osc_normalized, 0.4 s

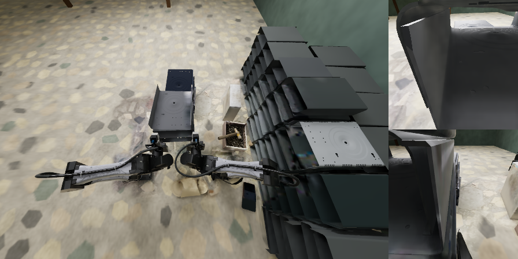R 210 -95 241, 98 4 -18, 4 -100 -1, 6. L 204 110 242, 98 3 -21, 2 -100 -3, 6. Camera -25 -86 853, 41 -1 -91, -2 -100 1

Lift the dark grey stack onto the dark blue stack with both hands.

[0.135, 0.010, 0.233, -0.006, 0.014, 0.008, 1.00, 0.133, 0.010, 0.227, 0.011, 0.021, 0.006, 1.00]
